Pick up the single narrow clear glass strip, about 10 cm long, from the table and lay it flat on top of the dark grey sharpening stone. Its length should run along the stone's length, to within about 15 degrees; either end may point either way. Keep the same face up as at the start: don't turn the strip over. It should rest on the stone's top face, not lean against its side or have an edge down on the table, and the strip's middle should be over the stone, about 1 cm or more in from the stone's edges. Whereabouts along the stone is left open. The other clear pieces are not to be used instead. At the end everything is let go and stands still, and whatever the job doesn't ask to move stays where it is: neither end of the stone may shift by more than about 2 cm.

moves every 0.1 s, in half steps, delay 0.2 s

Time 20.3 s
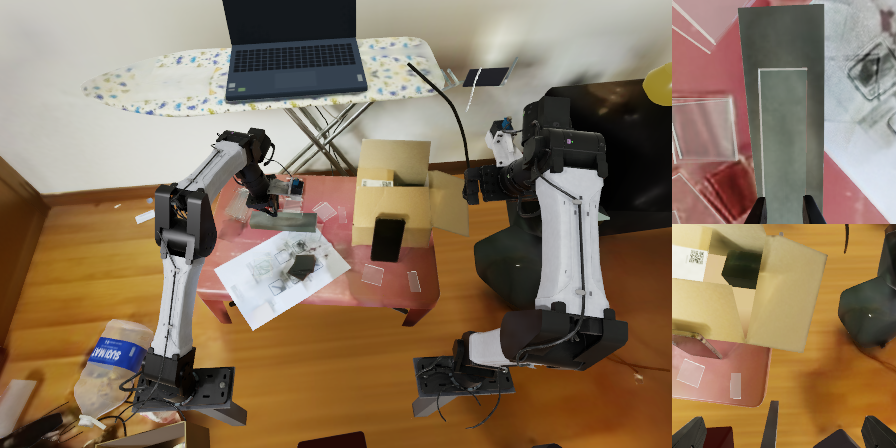C555 R576640368497588547600500507095 L455701400525597496493498400023

L493494507
L495494507
L495494507
L495494507
L495494507
L495494507
L494496505
L492498503
L494498503
L496498500
hold
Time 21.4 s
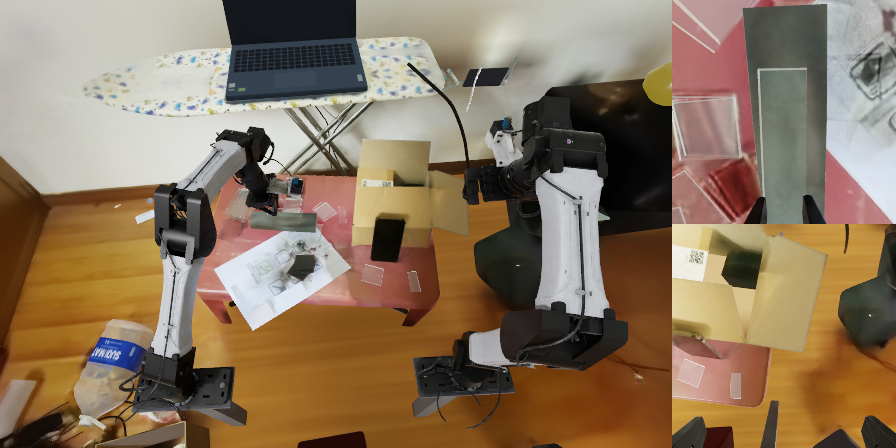C555 R576640368497588547600500507095 L455700401525597497493499400023

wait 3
L498504496
L497508492
L497508492
L498504496504498500490
L500498502508496499490
L500494502508496499490
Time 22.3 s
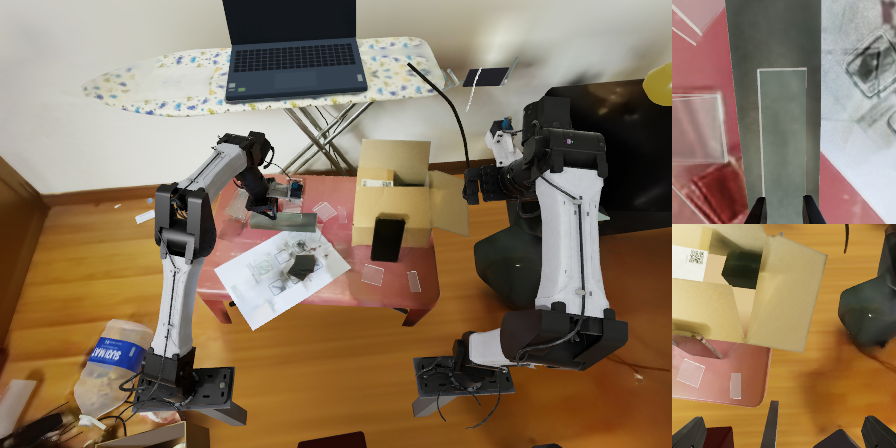C555 R576640368497588547600500507095 L454704399524597494493496400023

L501486506510498497490
L501492506508498499490
L503494506508500499490
L500500500500500500490
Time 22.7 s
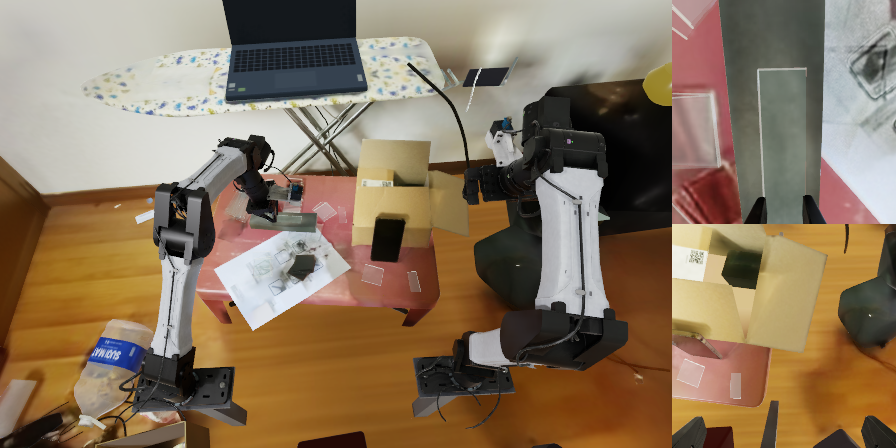C555 R576640368497588547600500507095 L454706398524597495495496400023

hold
hold
hold
L500498500500500500524
L500498500500500500524
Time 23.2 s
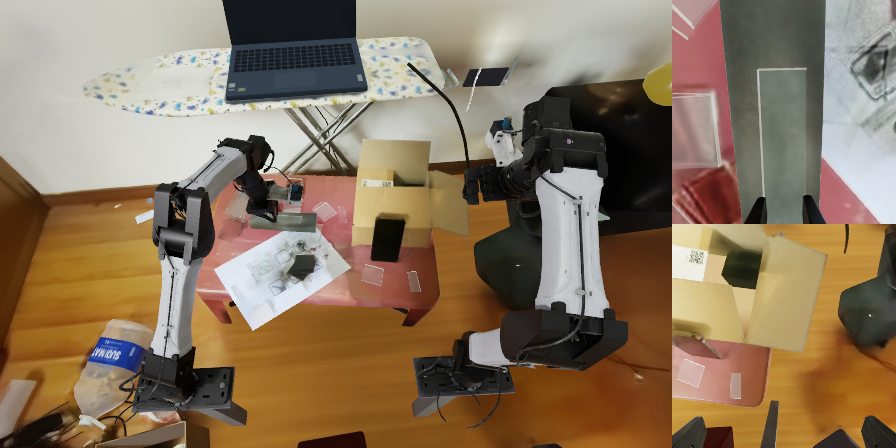C555 R576640368497588547600500507095 L454706398525597495495496400023

L500498502502500500517
L501498506
L501490506
L501482506
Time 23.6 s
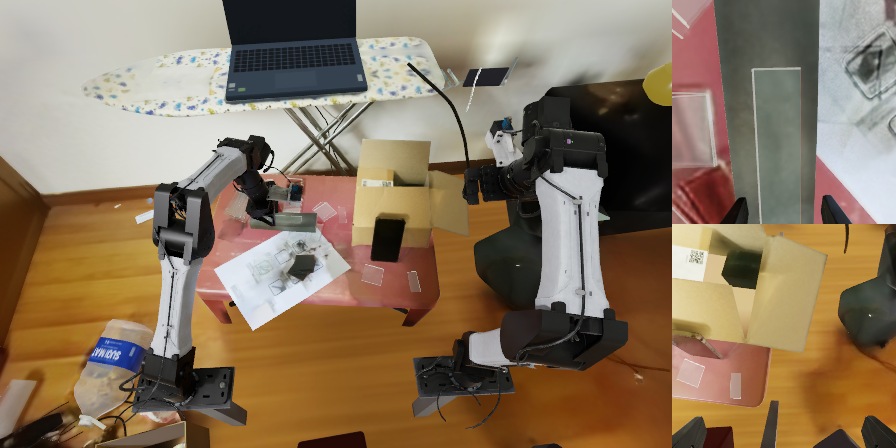C555 R576640368497588547600500507095 L454705398524597494495495400046

L494454503
L489428495
L474412482
L461402469
L463412467
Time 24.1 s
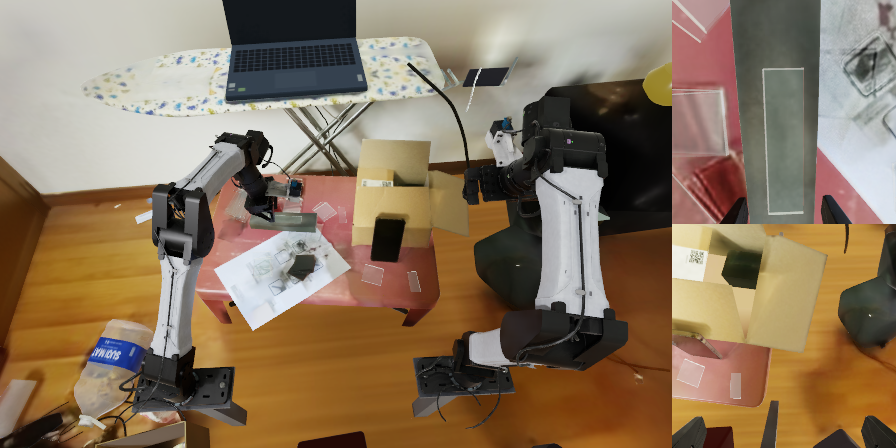C555 R576640368497588547600500507095 L453701399524597495496496400046

L470420475
L486442483506504499500
L495460490506506499500
L499470494506506499500
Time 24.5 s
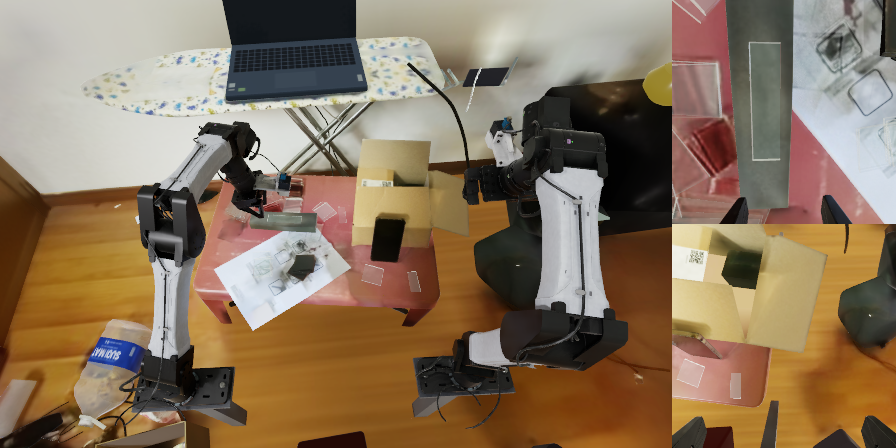C555 R576640368497588547600500507095 L447692395524597494497494400046

L502470498506504499500
L502470498506504497500
L502472500508504497500
L502476498506504497500
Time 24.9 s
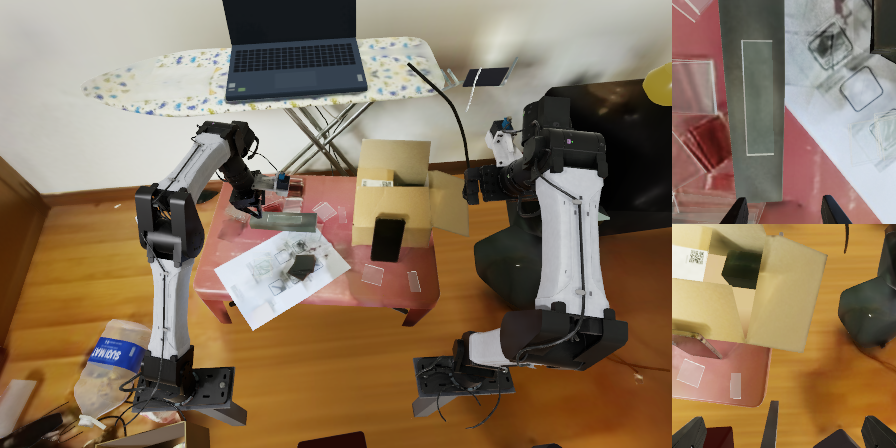C555 R576640368497588547600500507095 L447691395524597493497493400046

L502476498506504497500
L502476498506504497500
L502476498506504497500
L502476498506504497500
L502476498506502497500
L502476498506502497500
L502478500
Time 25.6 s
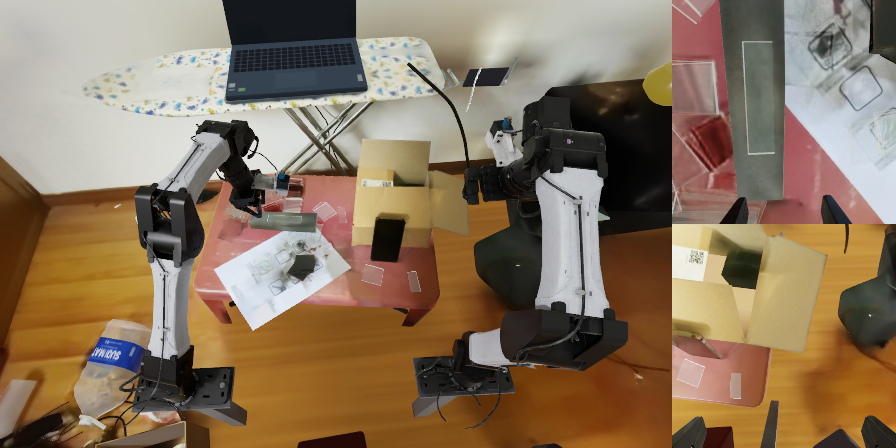C555 R576640368497588547600500507095 L447691394524597493496494400046

L502484498
L502486498
L502486498
L502486498
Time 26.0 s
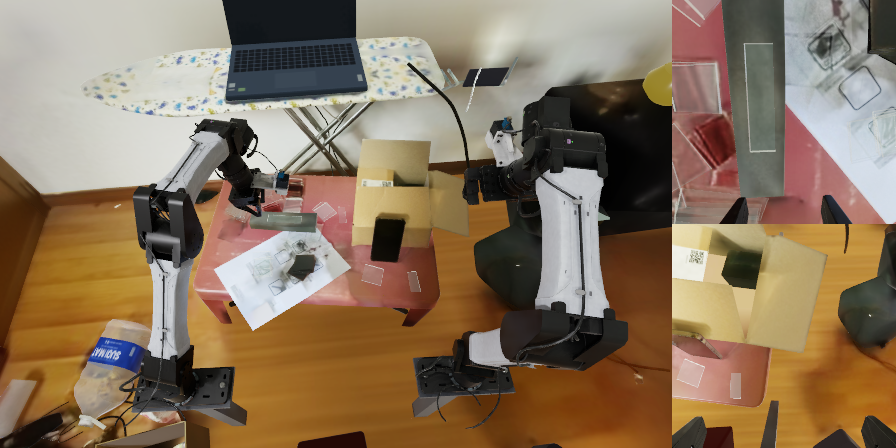C555 R576640368497588547600500507095 L447689395524597494496495400046

L502486498
L502486498
L502486498
L502488498
L502492498
hold
L502504498
L502506498
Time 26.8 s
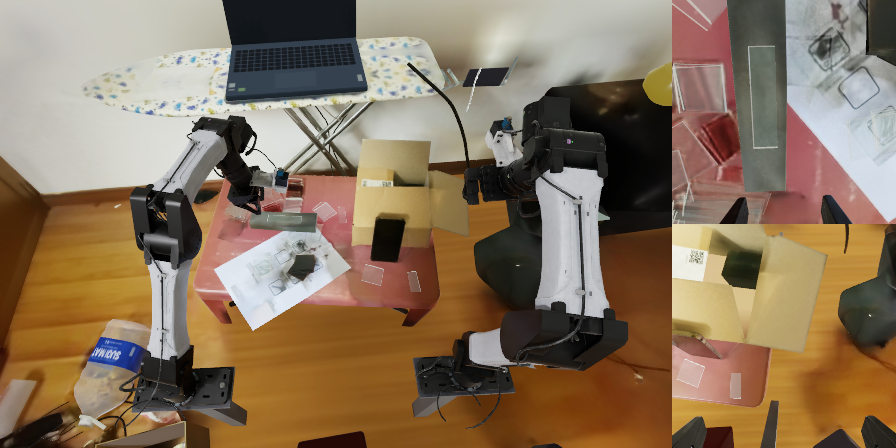C555 R576640368497588547600500507095 L447687395524597496495497400046

L502506498
L502506498
L502506498
L502506498
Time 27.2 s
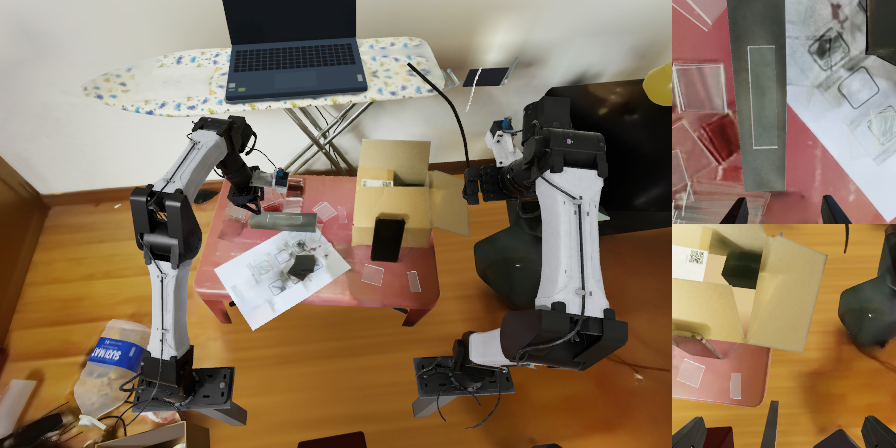C555 R576640368497588547600500507095 L447687395524597496495497400046

L502506498
L502504498
L502504498
L502504498
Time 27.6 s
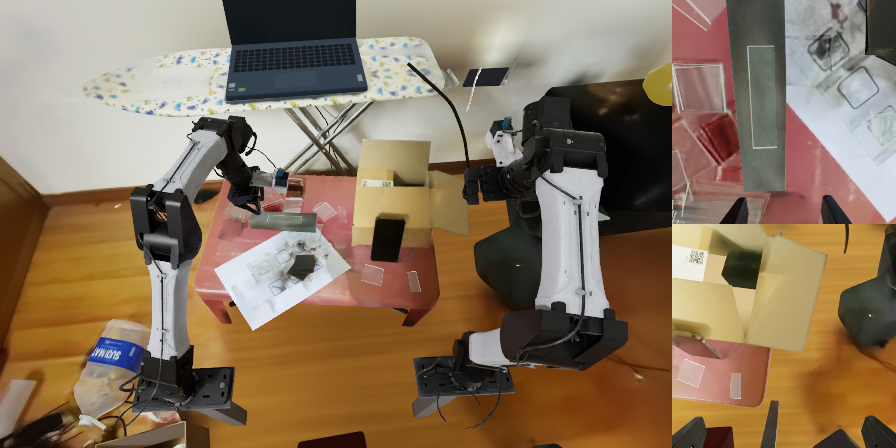C555 R576640368497588547600500507095 L447687394524597496495497400046

L502504500
L502504500
L502504498
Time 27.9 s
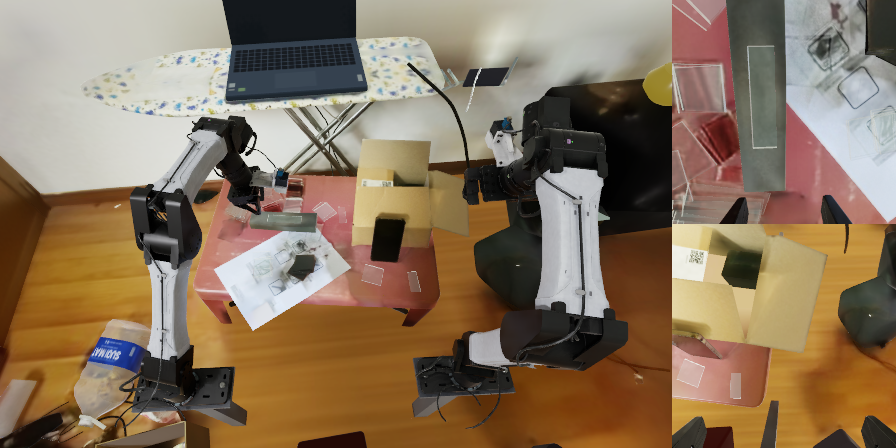C555 R576640368497588547600500507095 L447687394524597496495497400046

done
